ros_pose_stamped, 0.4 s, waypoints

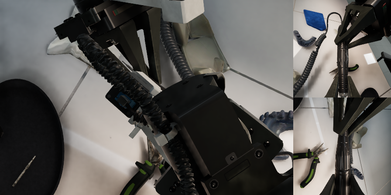R 205 -25 100, 51 33 -79, 86 -25 45, 23. L 230 53 102, -45 -76 -47, -86 24 44, 15. Camera -24 -77 753, 34 17 -93, 47 -88 1
right_pose: {position: {x: 0.2053, y: -0.0246, z: 0.0996}, orientation: {x: 0.723, y: 0.612, z: 0.319, w: 0.039}}
right_gripper: {position: 0.0225}
left_pose: {position: {x: 0.2299, y: 0.0535, z: 0.1025}, orientation: {x: 0.604, y: -0.609, z: 0.129, w: 0.498}}
left_gripper: {position: 0.0146}

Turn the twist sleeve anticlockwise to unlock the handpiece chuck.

right_pose: {position: {x: 0.2087, y: -0.0273, z: 0.1058}, orientation: {x: 0.645, y: 0.618, z: 0.411, w: 0.184}}
right_gripper: {position: 0.0000}
left_pose: {position: {x: 0.2318, y: 0.0519, z: 0.1059}, orientation: {x: 0.600, y: -0.607, z: 0.133, w: 0.504}}
left_gripper: {position: 0.0000}
